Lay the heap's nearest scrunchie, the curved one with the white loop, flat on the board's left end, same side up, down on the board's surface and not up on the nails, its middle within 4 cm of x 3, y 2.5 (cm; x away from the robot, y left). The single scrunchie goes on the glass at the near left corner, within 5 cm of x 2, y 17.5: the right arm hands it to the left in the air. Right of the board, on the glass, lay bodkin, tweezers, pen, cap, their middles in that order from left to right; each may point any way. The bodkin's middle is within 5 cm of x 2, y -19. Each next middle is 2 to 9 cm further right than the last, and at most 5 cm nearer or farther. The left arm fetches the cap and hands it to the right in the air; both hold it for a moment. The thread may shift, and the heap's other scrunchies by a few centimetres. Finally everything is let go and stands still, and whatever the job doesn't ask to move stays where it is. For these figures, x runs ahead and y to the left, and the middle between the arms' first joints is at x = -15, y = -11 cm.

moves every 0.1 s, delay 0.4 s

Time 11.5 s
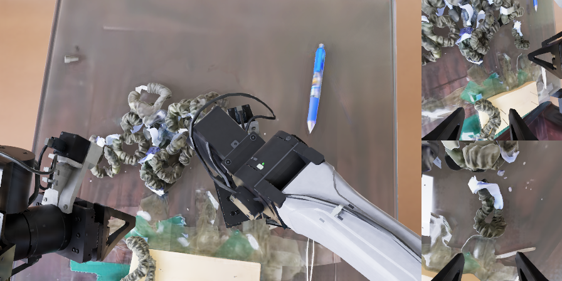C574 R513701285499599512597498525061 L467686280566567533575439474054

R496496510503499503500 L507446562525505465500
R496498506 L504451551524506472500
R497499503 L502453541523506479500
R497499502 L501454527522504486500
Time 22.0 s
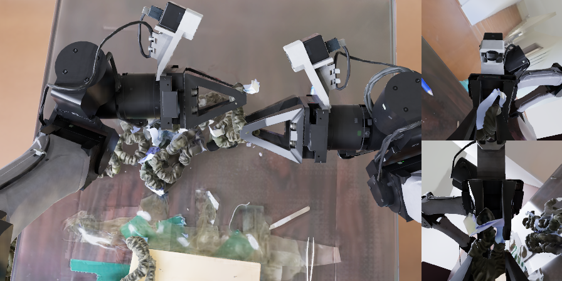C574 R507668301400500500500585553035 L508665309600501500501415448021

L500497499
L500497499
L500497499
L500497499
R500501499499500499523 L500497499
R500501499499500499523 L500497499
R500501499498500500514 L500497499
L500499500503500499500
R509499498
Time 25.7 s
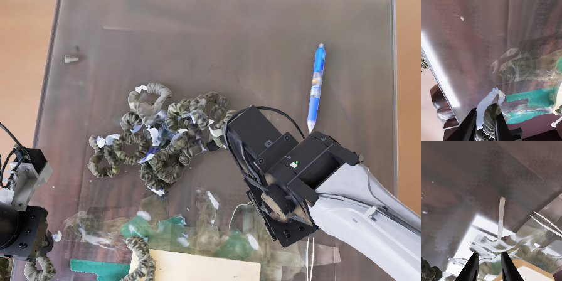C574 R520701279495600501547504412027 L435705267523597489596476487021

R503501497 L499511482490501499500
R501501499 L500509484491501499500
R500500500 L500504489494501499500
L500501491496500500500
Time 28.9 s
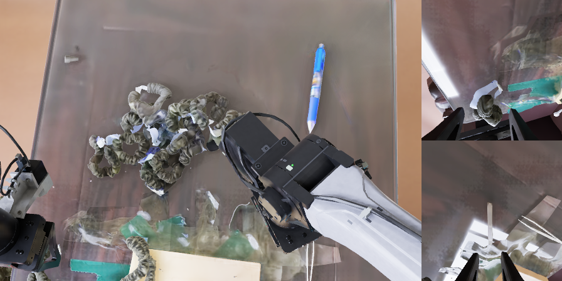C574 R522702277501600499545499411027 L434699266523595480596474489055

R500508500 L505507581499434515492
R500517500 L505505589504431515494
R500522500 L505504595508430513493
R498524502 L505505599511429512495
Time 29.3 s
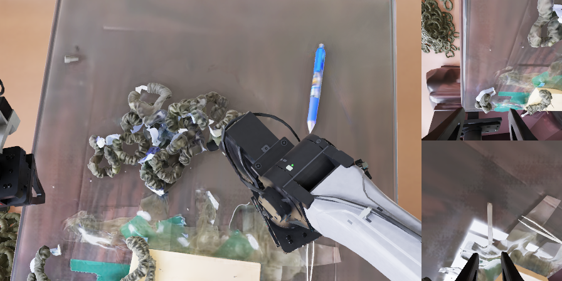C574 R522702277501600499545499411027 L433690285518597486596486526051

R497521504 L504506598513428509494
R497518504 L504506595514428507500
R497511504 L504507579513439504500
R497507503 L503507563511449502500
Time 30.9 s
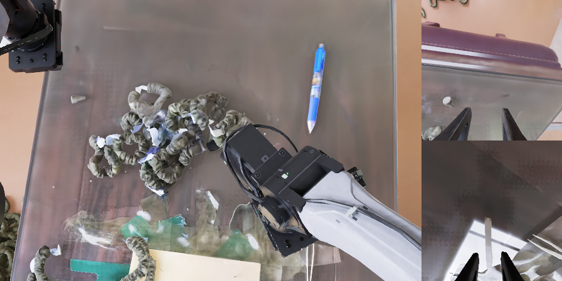C574 R523711277500600500545500411027 L435701340501600510492490599038

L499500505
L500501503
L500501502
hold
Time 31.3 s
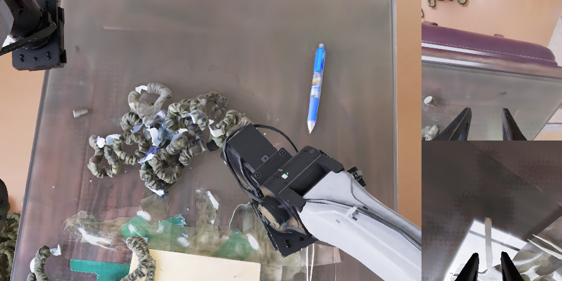C574 R523711277500600500545500411027 L436700341500599512491488599038

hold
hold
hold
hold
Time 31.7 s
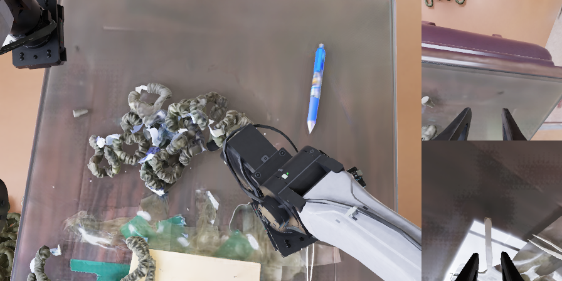C574 R523711277500600500545500411027 L436700342500599513490487599038

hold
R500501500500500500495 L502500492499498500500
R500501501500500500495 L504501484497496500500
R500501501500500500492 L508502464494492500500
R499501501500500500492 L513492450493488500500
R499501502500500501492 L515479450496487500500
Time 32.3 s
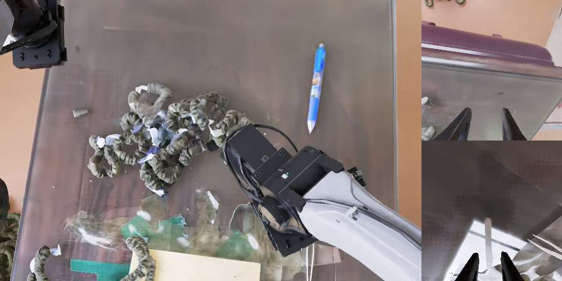C574 R523711277501600499545499411026 L436700342500599513490487599038

R499501502500500501492 L515471460500486500500
R499501503501500501493 L510475472502489500500
R498500503501500501495 L506483478501491500500
R497500504501500501495 L503487486501494499500
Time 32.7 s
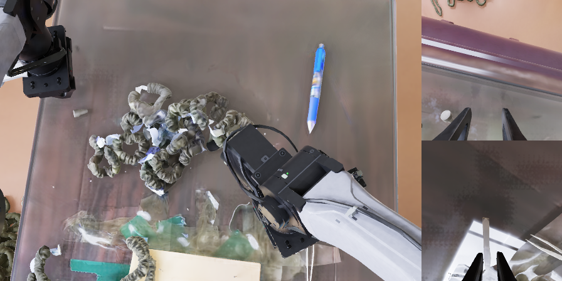C574 R523711276501600499545498411015 L439708327499600498482502598038

R497500504502500501495 L502487491501496499500
R497500504502500501495 L502484494
R497500505502500501495 L502483494
R498500505502501501495 L502483494
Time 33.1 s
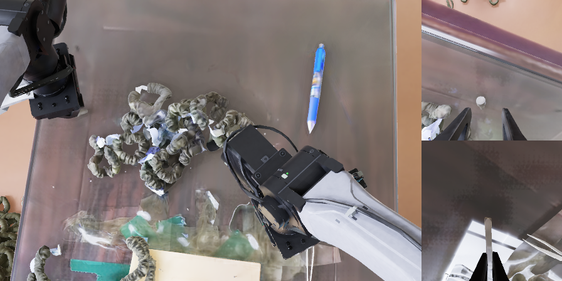C574 R523711276501600498546497411006 L441705321498600497473503596038

R497500505502500501506 L502483494
R498500504 L502485494
R498500504 L502490495
R498500504 L502497495
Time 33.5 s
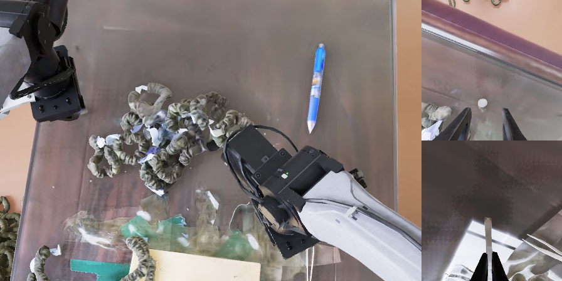C574 R523711276501600498546497411006 L441705321498600497471503596038

R498500503 L502502495
R498500503 L501503495
R498500503 L501503496
R498500504 L500502496
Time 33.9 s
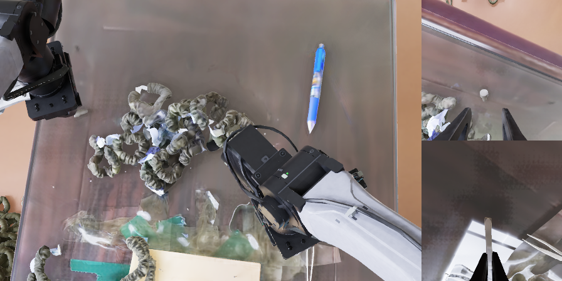C574 R523711276501600498546497411006 L441701321499600501471499596038

R498500504 L500502496
R498500504 L500502497
R498500504 L500501497
R498500504 L500501498
R498500504
R498500503
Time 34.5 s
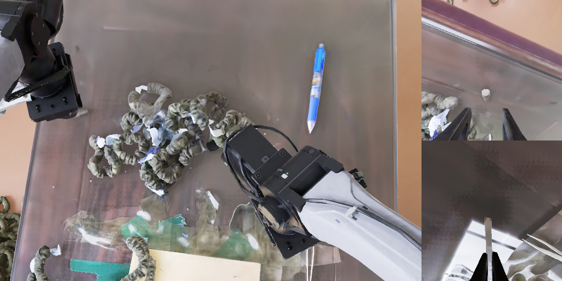C574 R523711276501600498546497411006 L442701320499600500471500596038

R498500503
R498492503
R498484503
R498467498502496501500
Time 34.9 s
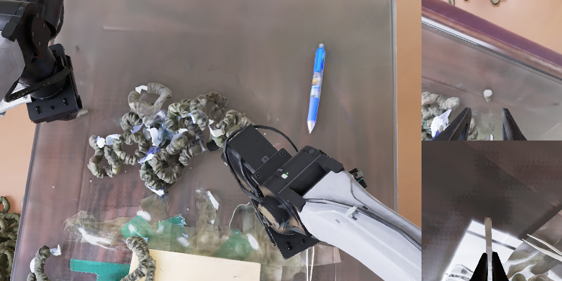C574 R523711276501600498546497411006 L442701319499600499471501596038

R498450491502491501500
R501450478500472500500
R503452468500455499500
R505463460500442499500 L499494500501500497500
R508474457500436498500 L498487499502500494500
R511487456499438497500 L498492499504499489500
R512494460499442496500 L498496499506499485500
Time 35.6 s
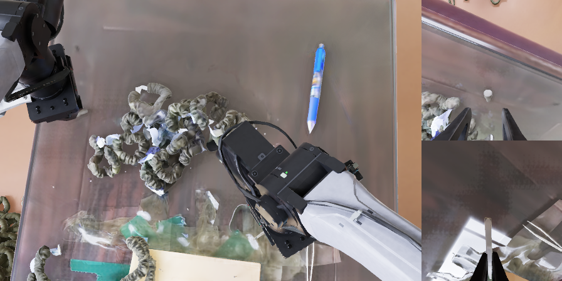C574 R521703274500600499562500421006 L442701319499600499471501596038

R510506472500460498500 L497508504507499488500
R507516483501476500500 L498517515510501492500
R503514493503488502500 L502517520510502495500
R499508499504494503500 L501513521510502497500
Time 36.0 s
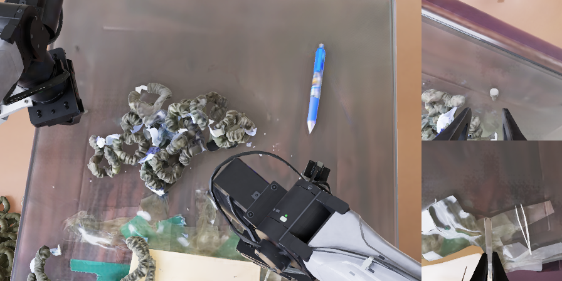C574 R521702262501600497595498470006 L443702315506600495469507595038

R496502502504496503500 L501509521510502498500
R497500501503497502500 L500510518508502498500
R499501499502498501500 L499507516507502498500
R502502498 L499505516506502499500
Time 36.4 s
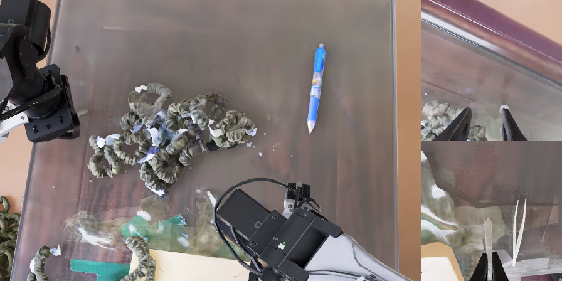C574 R524709257504600496599496488006 L442707314512599497468507594038

R503503497 L499504514505502499500
R503503497 L498504513505502499500
R503502497 L498504513505502499500
R503500496 L498504513505502499500
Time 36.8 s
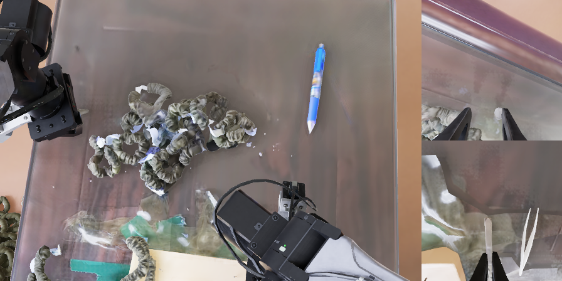C574 R522710258501600498599499489006 L443708316513599500468505595038

R503499496 L499504511504502499500
R504499496 L499504507
R504499496 L499504504
R504499496 L498504502
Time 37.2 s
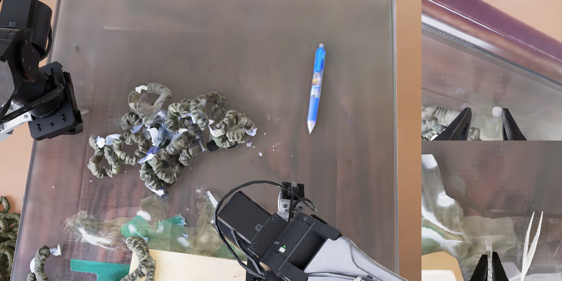C574 R522711259500600498599499490006 L443708317513599502469503595038

R504499496 L498502501
R504499496 L498501500
R504499496
R504499496
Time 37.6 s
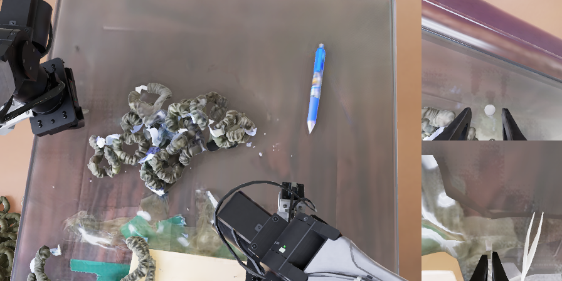C574 R522711259500600499599499490006 L443709319514599504471500596038

R504499496
R504499496
R504499496 L500500500500499500495
R504499496 L500501500500499500495
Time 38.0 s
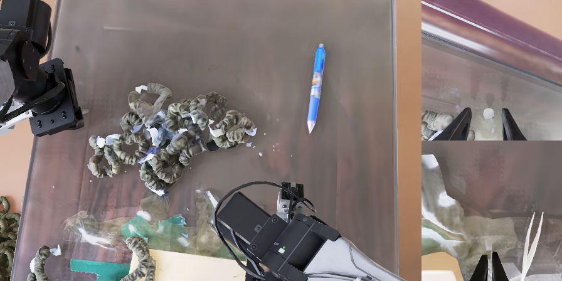C574 R522711259501600499599499490006 L443710319514599504471501596038

R504499496 L500502500500499500492
R504499496 L501503500500499500492
R504499496 L501503500500499500492
R504499496 L500503499500499500492
R504499496 L500503499499499500492
R504499496 L500503498499499500495
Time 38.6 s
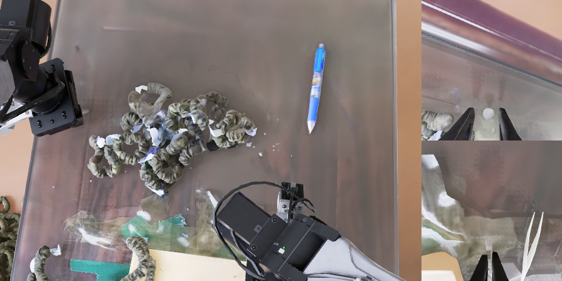C574 R522711259501600499599499490006 L443710319514599504471500596027

R504499496 L500503498
R504499496 L500502498
R504499496 L500502498499500500495
R504499496 L500501498499500500495
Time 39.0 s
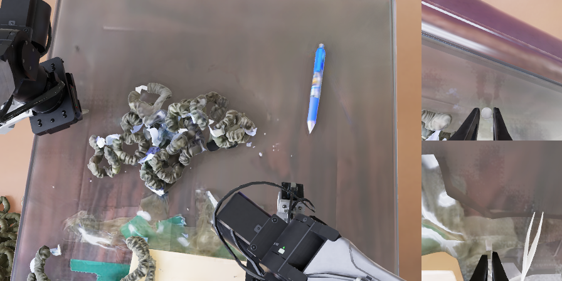C574 R522711259501600499599499490006 L443710319514599504471500596017

R504499496 L500501499499500500494
R504499496 L500501499499500500495
R504499496 L500501499499500500495
R504499496 L500501499500500500495
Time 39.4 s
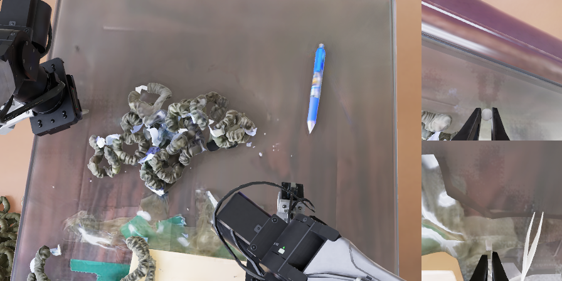C574 R522711259501600499600499490006 L443710319514599504471500596012

R504499496 L500501499499500500495
R504499496 L500501499500500500506
R504499496
R504499496
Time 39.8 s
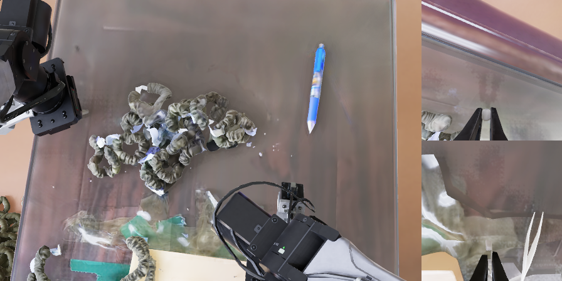C574 R522711259501600499600499490006 L443710319514599504471500596011

R504499496
R504499496
R504499496500500499518 L500491499
R504499496500499499518 L499481498
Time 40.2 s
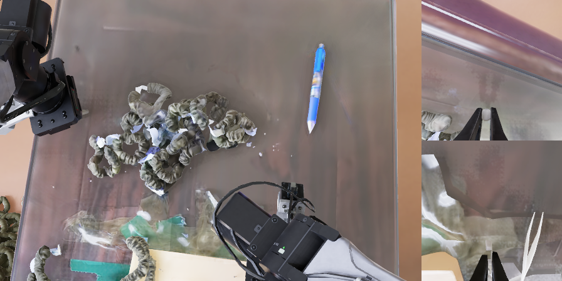C574 R522711259501600499600499490006 L443710319514599504471500596012

R505489496500500498512 L503455498
R508480496499500497500 L507430497
R509461505499503504500 L524421498514513492500
R508442515499505512500 L539425493527525483500
R503435530502510534500 L559438486537538477500
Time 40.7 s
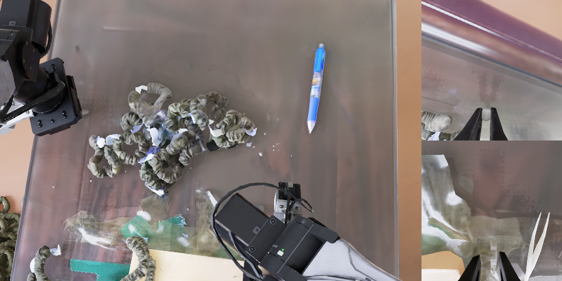C574 R521711259499600500600501491023 L443709319514599503470501596012

R501438539504514552500 L575444499548546473500
R500450543509510564500 L583447512556550472500
R492458547514503570500 L586446518562552472500
R483454557526494572500 L585440519567552473500
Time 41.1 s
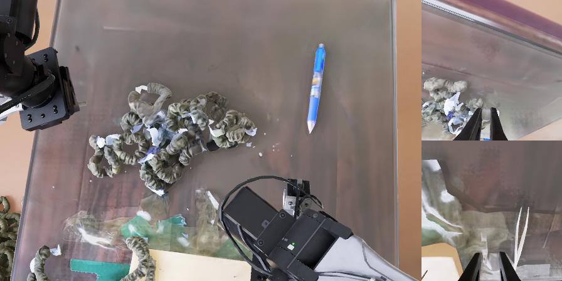C574 R524703263493600500599507486023 L449694314526596511482493598012

R479443566537488573500 L585433519570552473500
R480432568549482566505 L584427517574551473500
R485430566555478558505 L583425513576550473500
R490430559561475546500 L581431507576549474500
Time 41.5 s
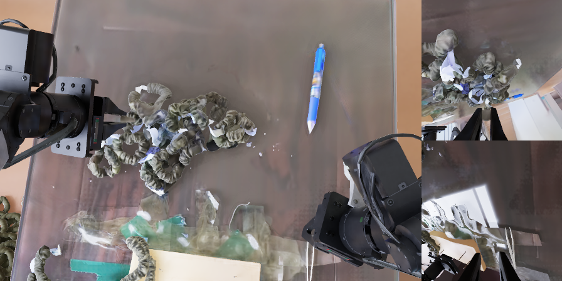C574 R532699275443582510576557468023 L470692311558577527518456588012

R495430554565473539500 L579440501574548475500
R497434546562474530500 L572443497574546475500
R496436542559475522500 L567438497576544473500
R492440531550480515500 L556439497569537475500
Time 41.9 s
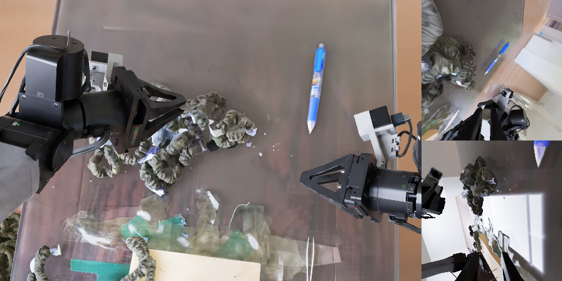C574 R529692294411537525537593496027 L493682315586543528531413538012

R489449515537485509500 L546448493560530478500
R492460498523490505500 L530463490544520484500
R496472496515493503500 L519476492531512488500
R497479496510494502500 L511479494522507491500
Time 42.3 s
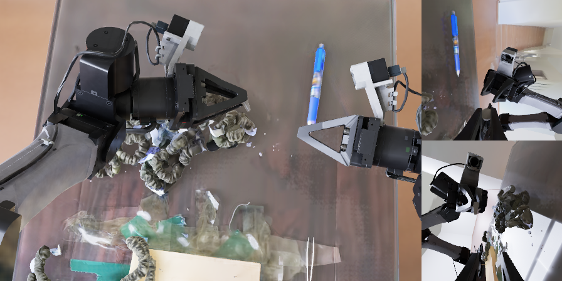C574 R527684310402505520513592538027 L513679316599515504516404479012

R498482497508494501500 L508477497519504493500
R498483497507494501500 L508475498517504494500
R498483498507494501500 L508475498516503494500
R498485498506496501500 L507475498515503494500
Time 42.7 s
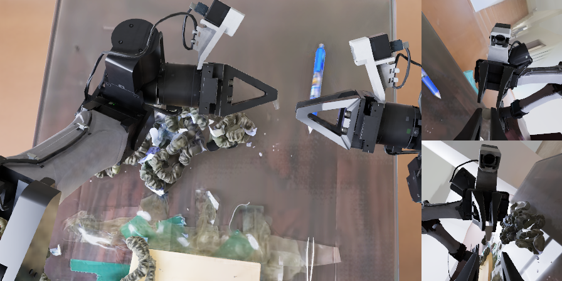C574 R526678310401500517508586551027 L519678315600507493503410456012

R499488499505497501500 L508475498514503494500
R499492499503499501500 L507477499513503495500
R500493500 L505482499510502496500
R500496500 L502489499506501498500
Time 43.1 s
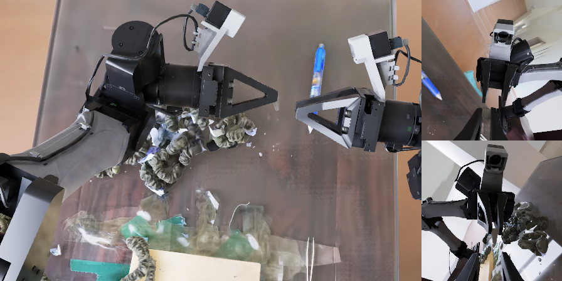C574 R525676310401499513506584554027 L519677314600506492502412453012

R500497500 L500495500
R500498501 L499497500
L499497500
L500497500
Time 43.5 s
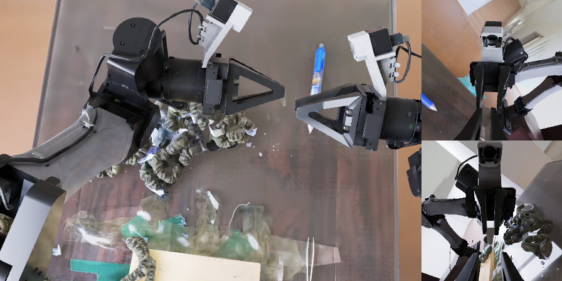C574 R525675310401498511504583556027 L521673314599503490497418443012

L500497500
L499497500
L500497500
L500497500
L500497500
L500498500
L500497500
L500498500
L500498500
L500498500
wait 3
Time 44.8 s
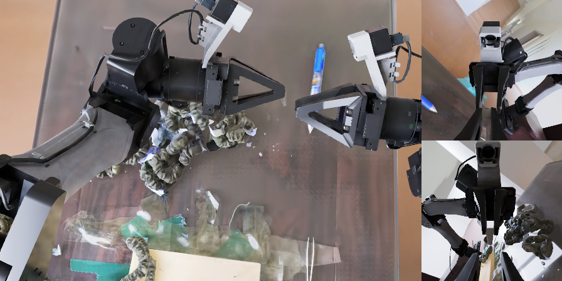C574 R525674310401497511504582556027 L521672314599503490496418442012

hold
hold
hold
R493499501
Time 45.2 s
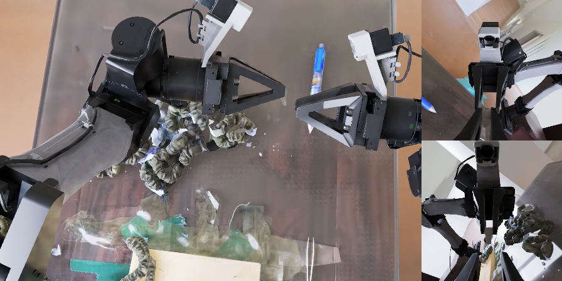C574 R525674310401497511504582557027 L521672314599503490496418442012

R486498502
R484498503
R486500506
R494502507498503499500
R499504508497503499500
R501505507497503499500
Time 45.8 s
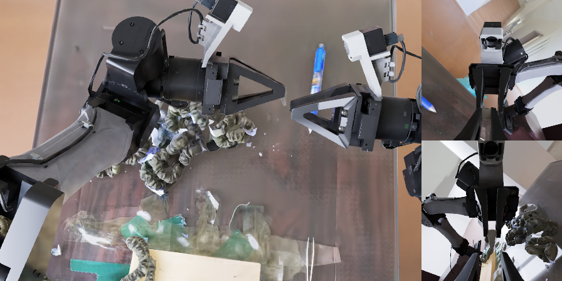C574 R522673308400497508502581558027 L521672314599503490497418443012

R501504506498503499500
R501504506499503499500
R502504506499503499500
R501503505
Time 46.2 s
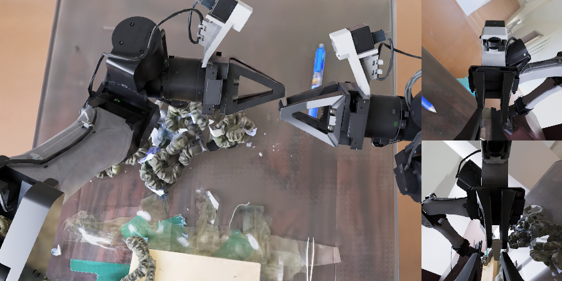C574 R520673309400497508502582557027 L521672314599503490497418443012

R501502504
R501501502
hold
hold
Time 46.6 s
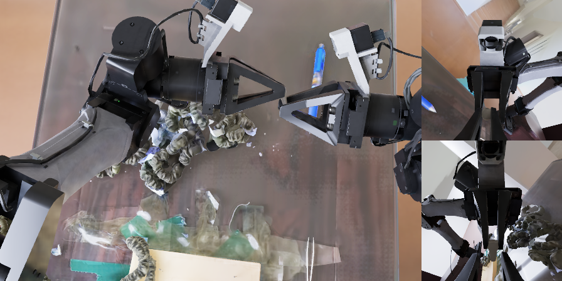C574 R520673310400498509504583556027 L521672314599503490497418443012

hold
hold
R501500500500500500495
R501500500500500500495
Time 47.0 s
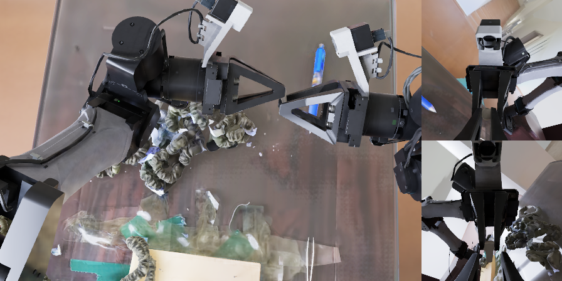C574 R520674310401498511505583556027 L521672314599503490497418443012

R501500500500500500492
R501500499500500500492
R500500499500500500492
R500500499500500500492
R500500499500500500493
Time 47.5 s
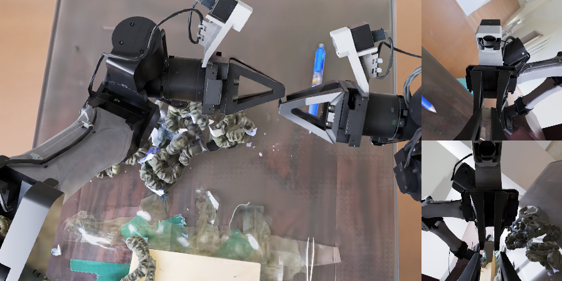C574 R520674310401498511505583556021 L521672314599503490497418443012

R500500500500500500495
R500500499500500500495
R500500499500500500495
R500500499500500500495
